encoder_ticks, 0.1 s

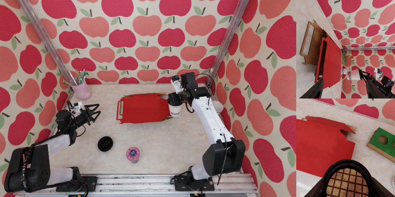R joints 9 84 84 -51 -7 -9, 384 -229 248, 59 21 -78, 34 -94 1, 71. L joints 8 76 25 41 49 -76, 354 223 190, 74 -66 -12, 1 -17 99, 64. Camera -139 -82 861, 65 1 -76, -1 -100 -2
2145,3004,3001,1467,1968,1942,71,2140,2912,2332,2516,2605,1179,64

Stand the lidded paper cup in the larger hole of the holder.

2091,3033,3051,1440,1939,1905,65,2140,2912,2332,2516,2605,1179,63
